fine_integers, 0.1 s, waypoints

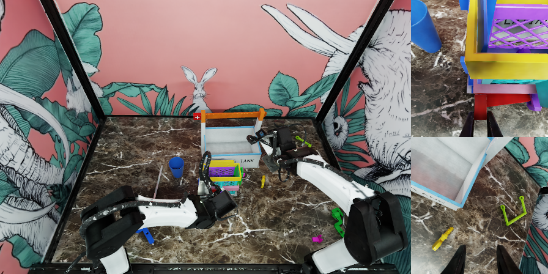R 384 -228 160, 62 -12 -78, 40 -80 44, 35. L 252 38 77, 71 1 -71, 3 -100 2, 13. Camera -136 48 887, 64 -1 -76, 0 -100 1
38400,-22778,15959,25814,7885,8430,3537,25233,3817,7681,28931,614,12017,1307

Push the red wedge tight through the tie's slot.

38469,-22740,16057,25688,7998,8528,3568,25206,3418,8008,28941,370,11971,0
